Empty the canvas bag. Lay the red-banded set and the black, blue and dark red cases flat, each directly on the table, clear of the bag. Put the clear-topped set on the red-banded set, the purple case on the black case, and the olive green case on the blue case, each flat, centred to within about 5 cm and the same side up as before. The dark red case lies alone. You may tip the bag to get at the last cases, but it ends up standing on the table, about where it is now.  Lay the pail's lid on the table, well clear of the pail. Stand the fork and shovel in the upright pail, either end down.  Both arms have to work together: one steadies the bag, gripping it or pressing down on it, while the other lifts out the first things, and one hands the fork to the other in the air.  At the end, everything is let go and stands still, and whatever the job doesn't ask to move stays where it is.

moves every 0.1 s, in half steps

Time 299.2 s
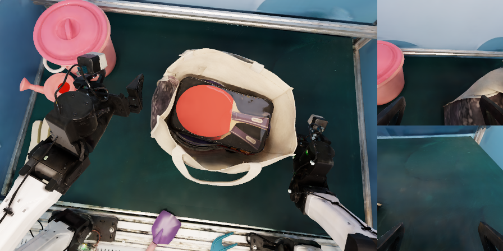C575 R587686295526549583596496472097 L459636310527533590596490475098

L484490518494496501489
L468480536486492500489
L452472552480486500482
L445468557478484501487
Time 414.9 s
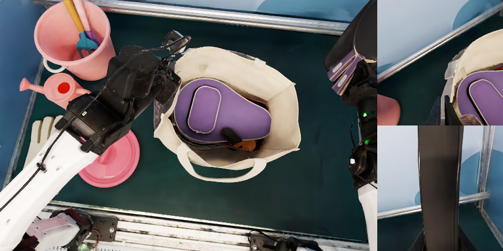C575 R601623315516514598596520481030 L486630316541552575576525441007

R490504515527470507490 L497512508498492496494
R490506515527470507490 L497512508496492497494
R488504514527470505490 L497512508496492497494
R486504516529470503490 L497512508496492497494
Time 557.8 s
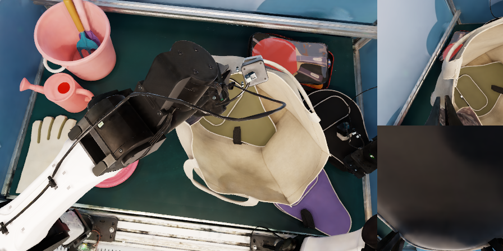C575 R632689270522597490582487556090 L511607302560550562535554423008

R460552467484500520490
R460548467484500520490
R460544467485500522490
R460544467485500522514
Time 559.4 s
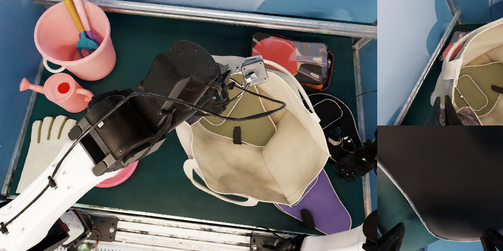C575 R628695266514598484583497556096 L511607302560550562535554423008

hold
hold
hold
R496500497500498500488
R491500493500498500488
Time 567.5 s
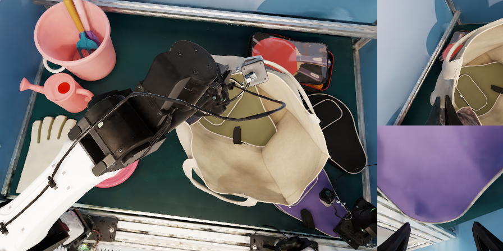C575 R615689223518597486570498571085 L511607302560550562535554423008

R481512490497500508516
R481516490497500508509
R483518490497500508500
R483518490497500508500
R483518490497500508500
R483518492497500508500
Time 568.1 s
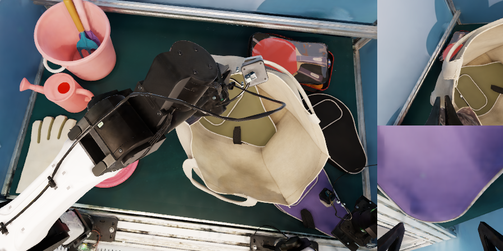C575 R615689223518597485570498571097 L511607302560550562535554423008

R481518492497500508500
R485514494499500506500
R491510495
R496504499
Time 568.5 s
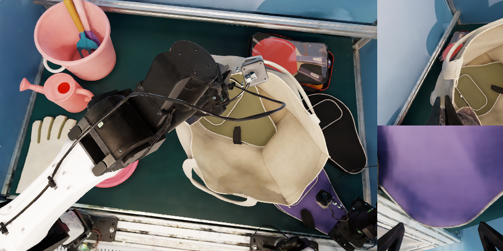C575 R613691222515598484570501571097 L511607302560550562535554423008

hold
hold
hold
R500506502
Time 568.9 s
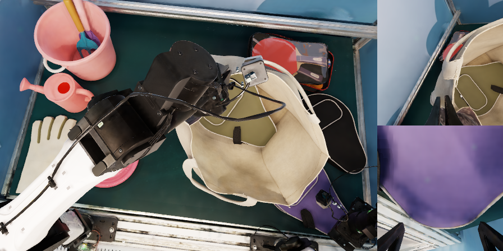C575 R613691222515598484570501571097 L511607302560550562535554423008

R502514502
R502518502
R504520503
R504518503
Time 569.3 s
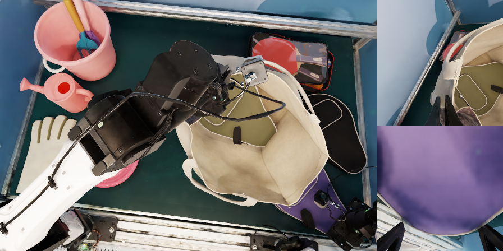C575 R613693222514598484570502571097 L511607302560550562535554423008

R505518505
R504514503
R505514505
R503514506
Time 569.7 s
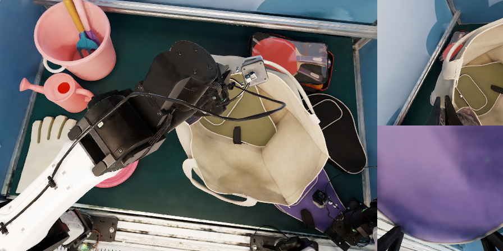C575 R613696222514598484570501571097 L511607302560550562535554423008

R502514504
R502510504
R502504504
R502504504
R500504504
R500504504
R500504504
R502504502
hold
R500504502
R500504504
R500504504
R500504502
R502504502
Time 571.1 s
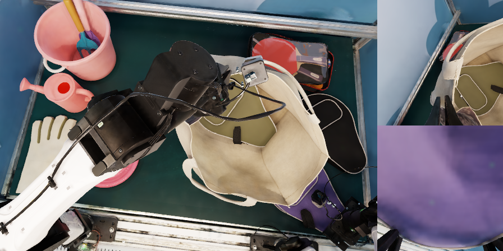C575 R613697222514598484570501571097 L511607302560550562535554423008

R500504502500500500460
R500504504500500500460
R500502502500500500460
R500502502500502500460
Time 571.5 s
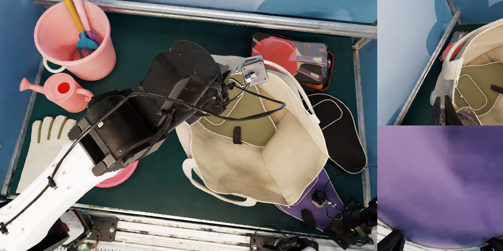C575 R613698222515598484570501571089 L511607302560550562535554423008

R500502500500502500460
R498478502
R496452502
R497434506
R497418508
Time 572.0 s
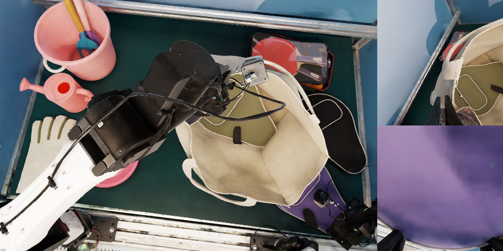C575 R613693223514598484570501571089 L511607302560550562535554423008

R495436505
R490460497
R489478495
R494482499
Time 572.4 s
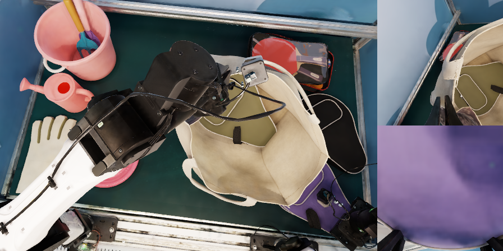C575 R613689223514598484571502571089 L511607302560550562535554423008

R498482502
R500482502
R502482504
R504486503
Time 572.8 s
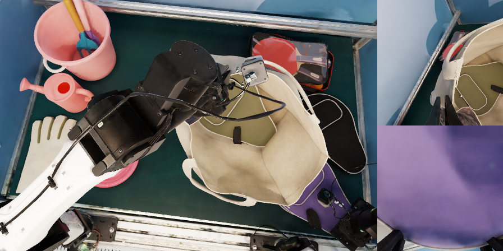C575 R612687223514598484571501571089 L511607302560550562535554423008

R502492502
hold
hold
hold
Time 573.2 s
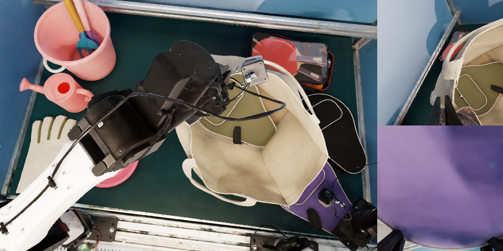C575 R612687223514598484571501571089 L511607302560550562535554423008

hold
R518486518504502498490
R532470534508506497490
R545462553510508497490
R546468559510510499490
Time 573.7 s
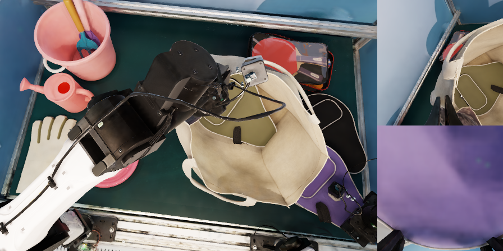C575 R618681229518598488572495569089 L511607302560550562535554423008

R538482560506512501490
R534488560502514504490
R530496565500516504490
R531498569500516504490
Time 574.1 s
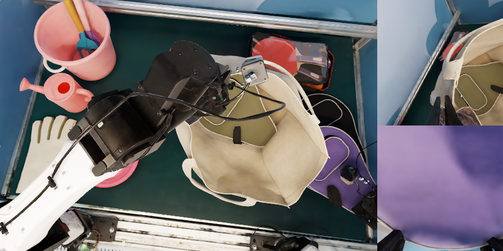C575 R625678240518598489575493565089 L511607302560550562535554423008

R525502571499516504490
R521504572499516504490
R517506572499516504490
R515508571497516504490
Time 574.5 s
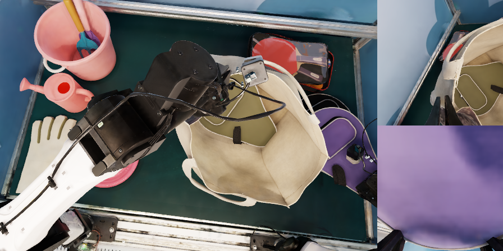C575 R629676253517598489579493561089 L511607302560550562535554423008

R513510571497514504490
R511514573497514504490
R508528566497512504490
R507540556495510505490
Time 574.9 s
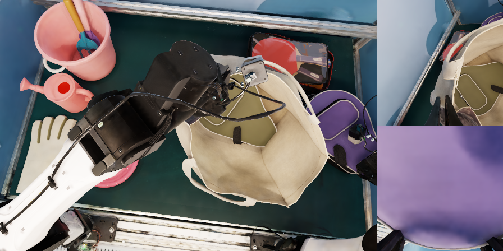C575 R632677266516598488581494558089 L511607302560550562535554423008

R504540532495508505490
R499546510495506505490
R497546494495504505490
R497548490495502505490
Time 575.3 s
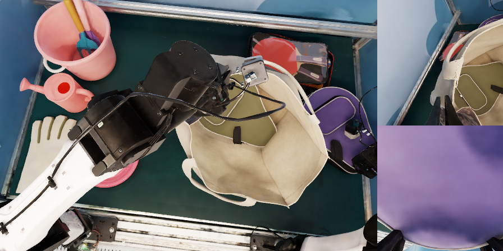C575 R632681268515598486583496556089 L511607302560550562535554423008

R495548491495500505490
R495548491493500507490
R497546490495500505490
R495546491493500505490
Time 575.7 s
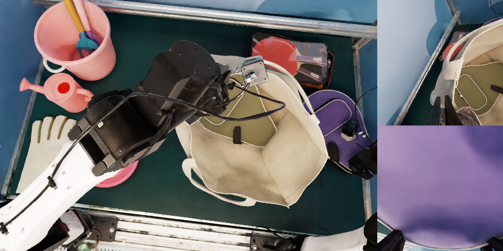C575 R631684267514598484583498556089 L511607302560550562535554423008

R495546491495500505490
R499544494495500505490
R499546494
R499544494
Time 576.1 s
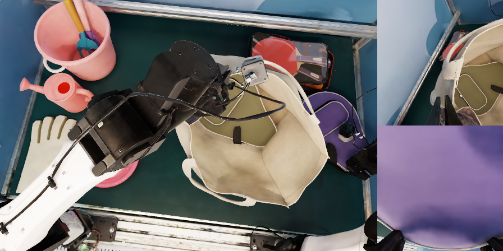C575 R631687267513598484583499556089 L511607302560550562535554423008

R497538494
R497532494
R499528494496500502514
R497528492497500504509
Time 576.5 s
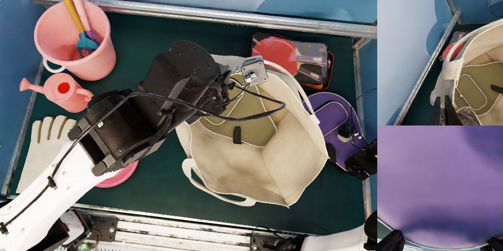C575 R631688267513598484583498556093 L511607302560550562535554423008

R497528492497500504508
R497528492495500505500
R495524493
R498516496
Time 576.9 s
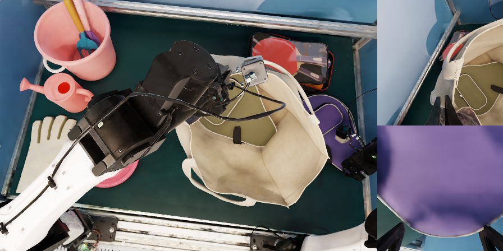C575 R631690267512598482583500556096 L511607302560550562535554423008

R498506496
R500500500
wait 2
R500478502502500500500
R502458504
R500428504504500500500
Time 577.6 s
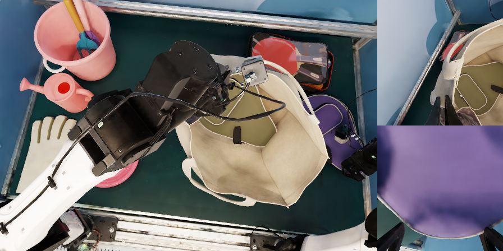C575 R631690267511598481583501556096 L511607302560550562535554423008

R499404506506500499500
R473394493512500501500
R449390478519500504500
R427376467529500503500
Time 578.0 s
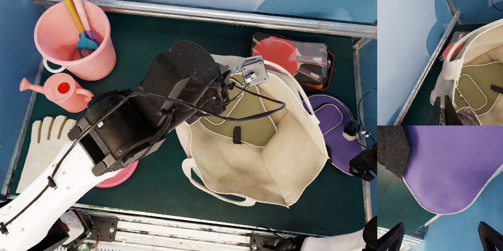C575 R628677266511599488583498556096 L511607302560550562535554423008

R419370462534498502500
R419366466540498501500
R424364471542498499500
R426366475544496499500
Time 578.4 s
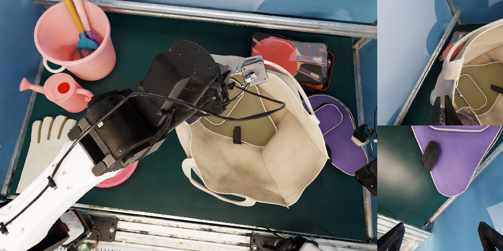C575 R617656261514599509582484555096 L511607302560550562535554423008

R426368475544496497500
R422368471544494499500
R420364472544494497500
R418378470542494497500
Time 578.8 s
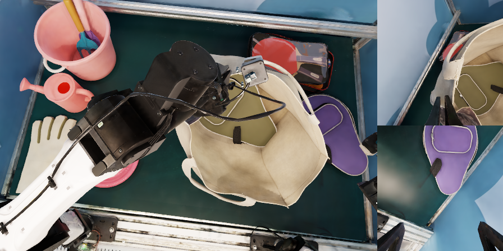C575 R606638255516594529580470552096 L511607302560550562535554423008

R415394468536494500500
R418418470530494498500
R424430475524496497500
R429440479524494497500
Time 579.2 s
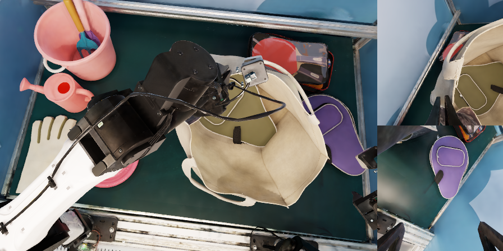C575 R594627250515589542576462552096 L511607302560550562535554423008

R433442482524496495500
R434446486524494495500
R432448490522494495500
R436458500520492498500
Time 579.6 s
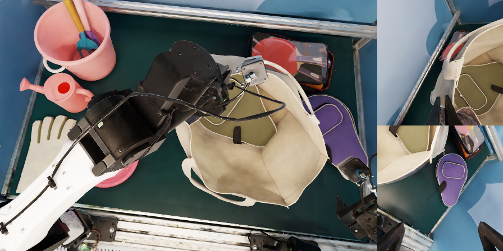C575 R582621249511586550570457557096 L511607302560550562535554423008

R437468510516492498500
R438478520514492500500
R437484528512490501500
R439488532512492501500
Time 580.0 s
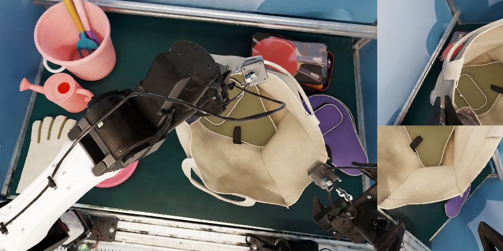C575 R569621250503585552561457566096 L511607302560550562535554423008

R438490538512492503500
R437496542510492503500
R437502544510492503500
R439512546508492503500
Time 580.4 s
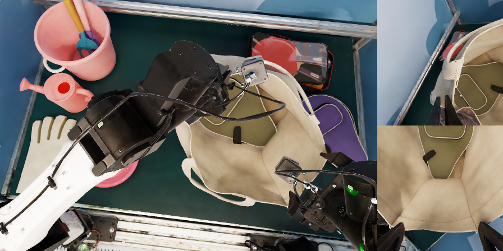C575 R557624254498587549552459575096 L511607302560550562535554423008

R441518548508494501500
R458528554508502501500
R471536560508506501500
R486544564506512499500
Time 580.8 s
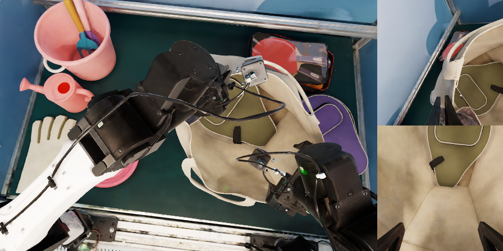C575 R550633259498590544548462579096 L511607302560550562535554423007

R490546568508514499500
R494546569508516499500
R498548569510518499500
R502548568510518499500
